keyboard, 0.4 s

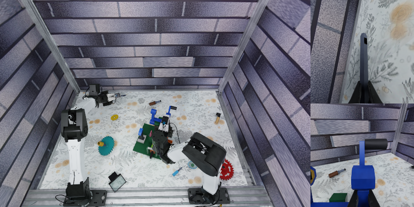R 71 730 472, 31 3 95, 95 1 -31, 14. L -306 835 735, 42 63 66, 20 64 -74, 12. Camera 903, 0 78 63, 100 0 0

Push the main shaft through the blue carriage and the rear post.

R> x14 L> r1 x12
